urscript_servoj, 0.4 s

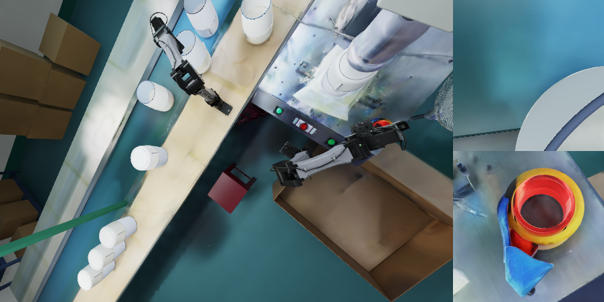R joints -31 57 52 -46 -1 -1, 244 -451 168, 55 -30 -78, -49 -87 -1, 80. L joints 66 83 78 -62 -11 -12, 99 628 176, -4 43 -90, 98 -14 -11, 9. Camera -49 -142 968, -18 22 -96, 55 -79 -28
servoj([-0.5441, 1.0015, 0.9129, -0.7942, -0.0096, -0.0210]) # right
rq_move(33) # right
servoj([1.1534, 1.4495, 1.3601, -1.0810, -0.1956, -0.2071]) # left
rq_move(230) # left

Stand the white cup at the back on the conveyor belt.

rq_move(31) # right
servoj([1.3370, 1.4616, 1.4327, -1.1190, -0.2710, -0.3608]) # left
rq_move(255) # left
